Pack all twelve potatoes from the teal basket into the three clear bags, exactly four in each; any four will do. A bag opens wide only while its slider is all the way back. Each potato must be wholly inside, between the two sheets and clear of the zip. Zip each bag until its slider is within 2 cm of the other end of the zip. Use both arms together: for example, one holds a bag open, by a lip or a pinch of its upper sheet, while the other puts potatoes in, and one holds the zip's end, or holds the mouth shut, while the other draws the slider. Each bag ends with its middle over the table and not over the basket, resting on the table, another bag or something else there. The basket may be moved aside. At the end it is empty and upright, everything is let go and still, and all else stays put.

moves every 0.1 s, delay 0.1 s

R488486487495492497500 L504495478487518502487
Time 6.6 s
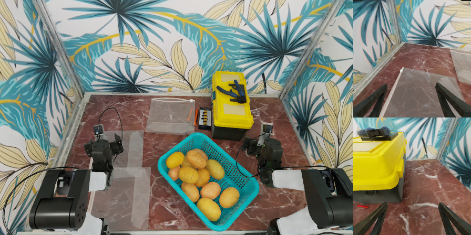C551 R595694381511533594599501488094 L426695373471533590595501530093

R475471475489484495500 L507490455474537504487
R465457465486477493500 L512484436464552506481
R458456462482473491500 L525494427455563506487
R456471457476471490500 L538520420445571506483
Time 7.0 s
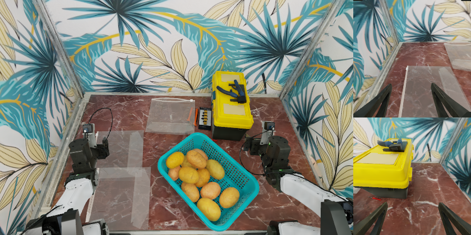C551 R590680375502535594600497499094 L420684364487543589599512508072

R456485451471471488500 L541533406440575506489
R455494445469470487500 L540536395444575514494
R455495441470469487500 L538531390452576521500
R454499437470467486500 L536535389458576526500
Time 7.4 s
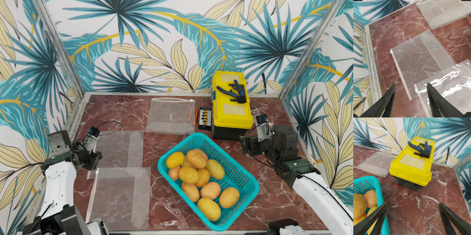C551 R575667365481552583595490528094 L422689350517580558587516453058

R455501435471466486500 L529542392463573530500
R454505433471465486500 L520544401468568533500
R455508433470464485500 L510542410472563534500
R456508432471464485500 L500526438481543525500
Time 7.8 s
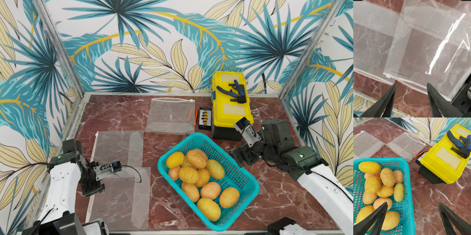C551 R559664349464573558578490561094 L432701325514598515531510405058

R458504432472465486500 L493512464488524515500
R475503449480476490500 L491501483493509507500
R492502467487487494500 L496500488495504503500
R504502481493495496500 L499500489495502501500
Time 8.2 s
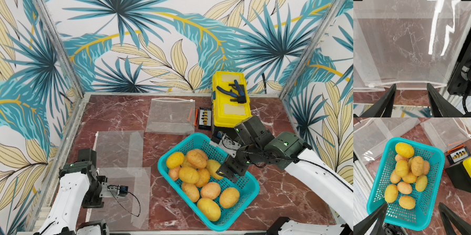C551 R544666333460588526554499584094 L432705316500600504502504400058

R503499489496497498500 L501500489495501500500
R501496493497498500500 L502500490496500499500
R501495495 L502500493497500499500
R500496497 L501500496
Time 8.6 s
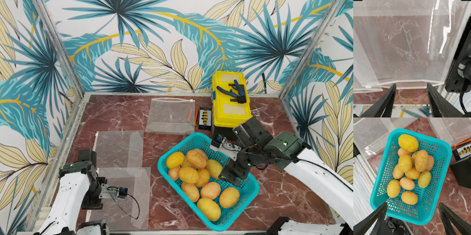C551 R545666331462590522552501585094 L431705314499600501500501400058

R499498497 L501500498
hold
hold
hold
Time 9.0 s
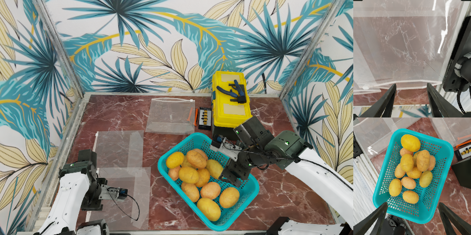C551 R545666330461590520551503586094 L431705313499600499500499400058

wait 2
L501509499500497499500
L501518497500494499500
L501520497501494500500
L500520502502495500500
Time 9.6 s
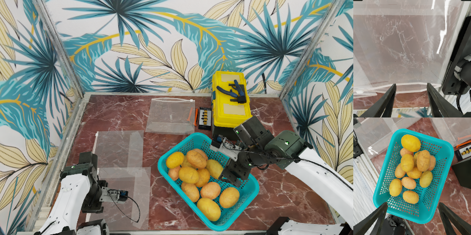C551 R545666329461590520551503586094 L432709311499600497502497400058

L499518506503496500500
L499517507503497500500
L499515507503497500500
L499514507503498500500
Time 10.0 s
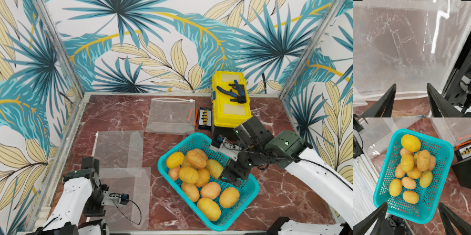C551 R545666330461590520551503586094 L432714310499600497504497400058

L499514507503498500500
L499514506503498500500
L500516504
L500515500
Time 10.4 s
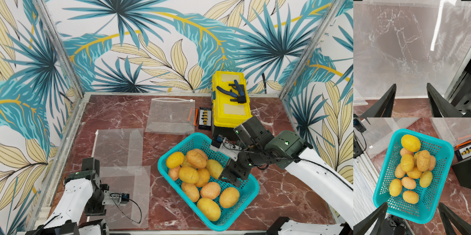C551 R545666330461590520551503586094 L431716312499600501504501400058

L501512497
L501509495497498499500
L501506494497498499500
L501505495497498499500
L501503496498498499460
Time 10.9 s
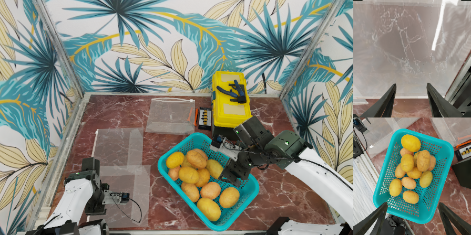C551 R545666330461590520551503586094 L431716313498600502504502400058

L501502496498498499460
L501503495497498499460
L502504493497498499481
L502504494497498499495
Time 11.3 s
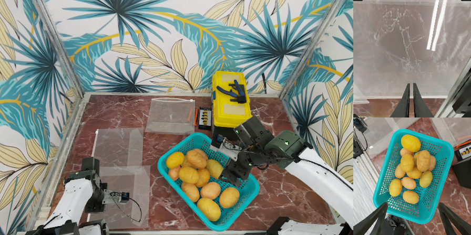C551 R545666330461590520551503586094 L431716313498600503505503400005

L501504494497498499500
L502504494497498499500
L501504494497499499500
L501504495
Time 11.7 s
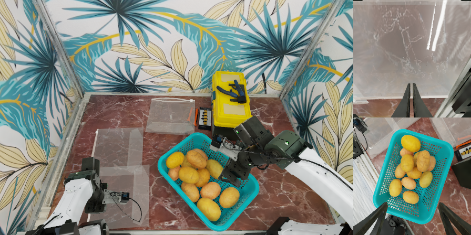C551 R545666330461590520551503586094 L431716313498600503505503400004

L501504495
L501504495
L501504495
L501504495
L501504495
L500500500500500500497
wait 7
R483513504498512497500 L501480502
R465525507495524495500 L502459504498500499497
R451535511493535493500 L503446508497498499497
R448538516493543492500 L504442511498497499497
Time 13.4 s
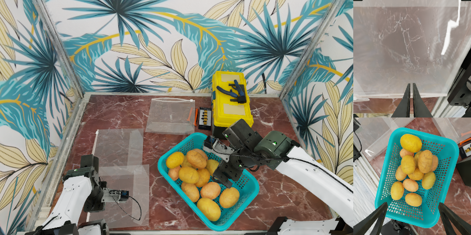C551 R538671329467592519558504581094 L431710314499600501506501400004

R450534520495548493500 L506449510496483501497
R451532520496550493500 L508453509494469502497
R470520515499538496500 L508457514494458504497
R489509509501525497500 L506458517495452506497
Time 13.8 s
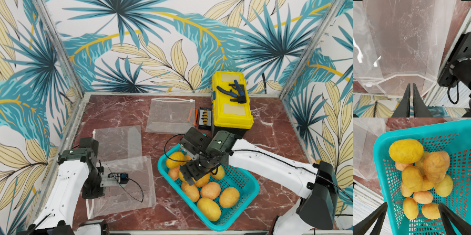C551 R520684334484597519585504553094 L433694319499600498522499402004

R506500503502514498500 L504464517496449507497
R508496502502508498500 L503467516496448508497
R507498500502504498500 L503471514497447507497
R507498499502502497500 L503473515497447507497
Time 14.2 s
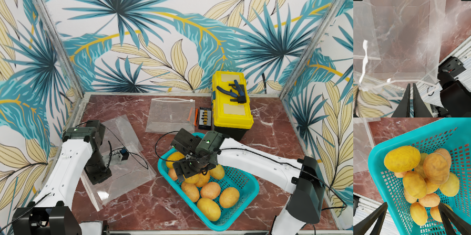C551 R518686336487597522592504540094 L435684325496600491564496423004

R506498499 L504475515498448504497
R505498498 L505476516498448500497
R503498498 L507478517499449497497
R502498499 L508480518500448495497
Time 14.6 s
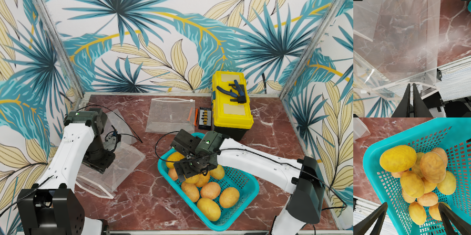C551 R519686336490597523593501538094 L436677329499599486593496463004

R501498499 L508482518500448494497
L508484517500448494497
L508485516500449493497
L508486515500449493497
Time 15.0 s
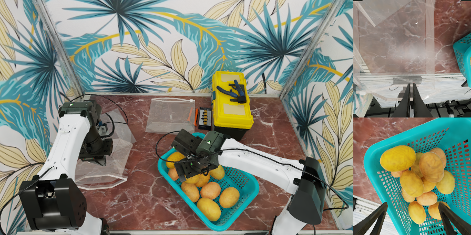C551 R520685336490597524593501538094 L439673333510599488599491512004

L507488514499449493497
L506489515499450493497
L506490515496453490497
L505490516495457487497
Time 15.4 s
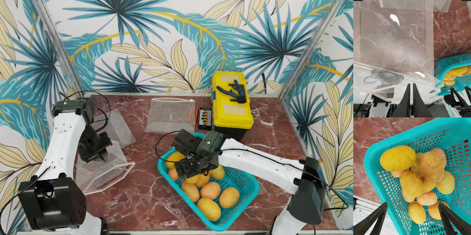C551 R520685336490597524593501538094 L441671335521597492581487557004

L504491516493459485497
L505492514492462484497
L506492511491463483497
L506492509490463482497
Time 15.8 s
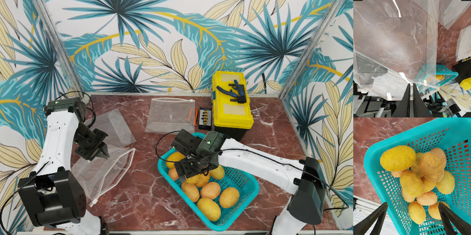C551 R520685336490597524593501538094 L442670338537593496549484586004

L506493507490463482497
L506496505489464481497
L507497505489464481497
L505495508490464482497
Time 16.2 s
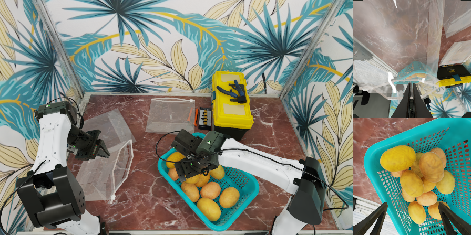C551 R520685336490597524592501538094 L444670339552585502511491599004

L504493509495474487497
L504491508499484493497
L503491507502493497497
L502492505503496499497
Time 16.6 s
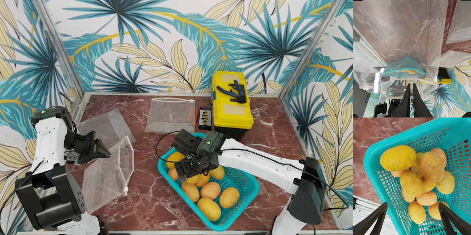C551 R520685336490597524592500538094 L444670340561579508486501599004

L501493503504498499497
L501493503504499500497
L501494502503499500497
L500497502
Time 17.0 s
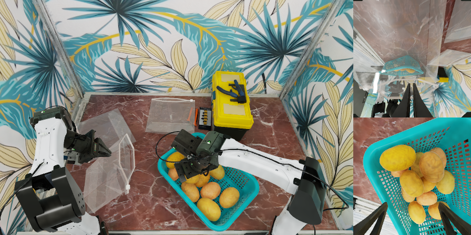C551 R520685335490597524592500538094 L445669341562578511484499599004

L500498502
hold
hold
hold
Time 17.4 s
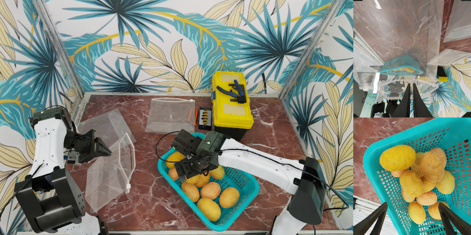C551 R520685335490597524592500538094 L445668341562578512483498599004

R504500496509491507489
R509499492520482514489
R510499491529475520484
R500491500536471526489
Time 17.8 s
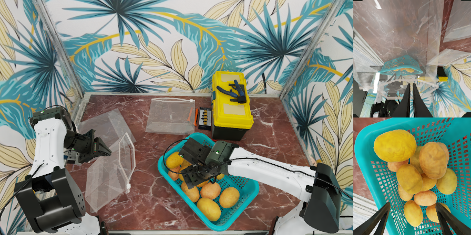C551 R525689330483595528588502548081 L445668341562578512483498599004

R486497513530478522493
R478506519523485516500
R472514524515492511500
R474523524510497508500
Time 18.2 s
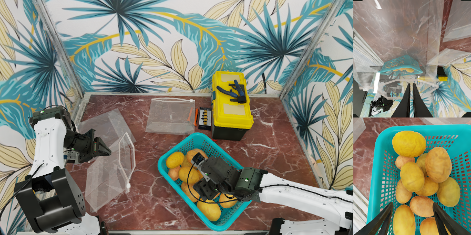C551 R527692328460582542574503567072 L445668341561578512483498599004

R474525526507499506500
R474523527506500506500
R474519529505501506500
R475518528504501506500
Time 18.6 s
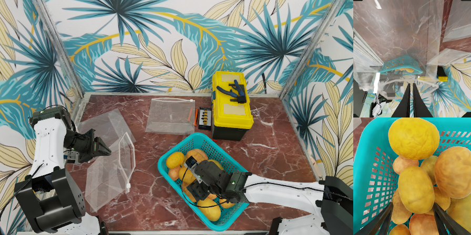C551 R521703332458579544572500569072 L445668341561578512483498599004

R481511521503501505500
R488509513501500503500
R495505505
R497504504
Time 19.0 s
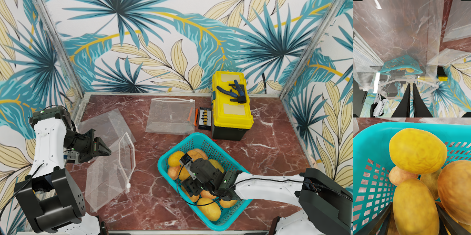C551 R517706338455576548572499569072 L445668341561578512483498599004

R497504503498501502472
R498504504498501501472
R497503502498500501477
R497503502498500501477
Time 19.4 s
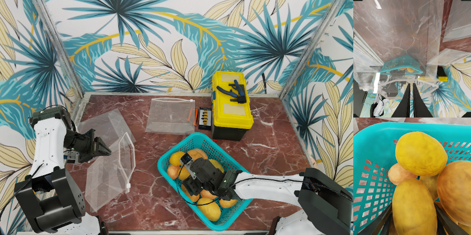C551 R517706338455576548573500569067 L445668341561578512483498599004

R497503502498500501477
R501488497
R506472492
R511456486
R515441484
R515430485501502503490
R515426483502502503490
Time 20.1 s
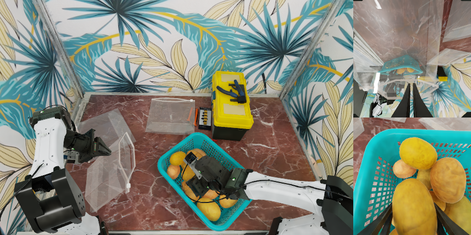C551 R521696334456578545572501569067 L445668341561578512483498599004

R512448487501502502490
R510471494
R507489500501503499490
R504492502502503500490
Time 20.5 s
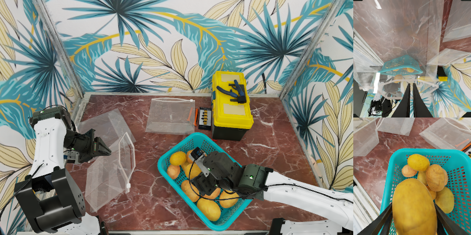C551 R524683329454577544571503570067 L445668341561578512483498599004

R499488505503503502490
R498487506504503503490
R497486505504502503490
R496487505503502503490
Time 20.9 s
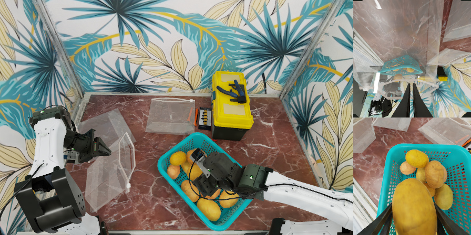C551 R525684329456578544572502569067 L445668341561578512483498599004

R496488504503501503490
R498492502502501502490
R499496500
hold
